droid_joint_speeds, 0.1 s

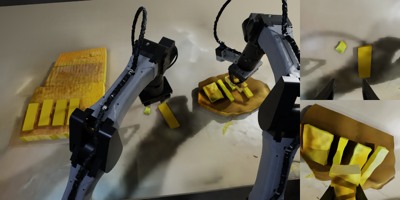R joints -12 133 128 -83 0 -46, 449 -343 102, 3 -1 -100, 56 -83 2, 31. L joints -36 143 143 -87 1 -50, 397 -39 93, 4 -5 -100, 24 -97 6, 44. Camera 23 22 707, 53 -6 -84, -12 -99 0

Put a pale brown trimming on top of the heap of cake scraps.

[-0.26, 0.31, 0.52, -0.10, 0.01, 0.22, 0.69, -0.18, 0.24, 0.32, 0.02, 0.01, -0.27, 0.52]
